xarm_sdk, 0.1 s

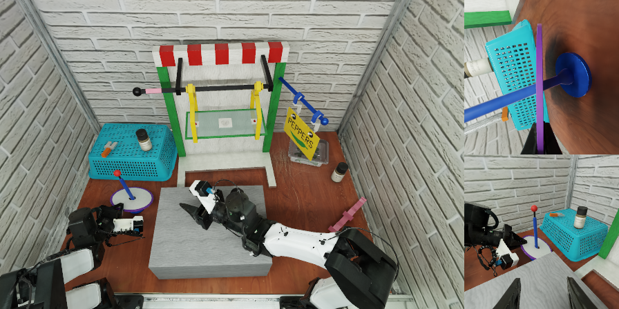R 250 66 235, 47 87 -13, 88 -47 0, 46. L 301 332 80, 88 -10 -46, -44 17 -88, 4. Camera -115 -57 903, 62 0 -78, 0 -100 1
right.set_servo_cartesian([250.1, 65.6, 235.3, -179.6, -82.4, 61.5])
right.set_gripper_position(433)
left.set_servo_cartesian([301.2, 332.3, 80.3, -117.3, 6.4, -99.5])
left.set_gripper_position(37)

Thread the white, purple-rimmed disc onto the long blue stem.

right.set_servo_cartesian([250.3, 65.8, 235.1, -179.6, -82.4, 61.5])
right.set_gripper_position(445)
left.set_servo_cartesian([294.2, 326.8, 71.9, -118.3, 6.2, -100.5])
left.set_gripper_position(0)
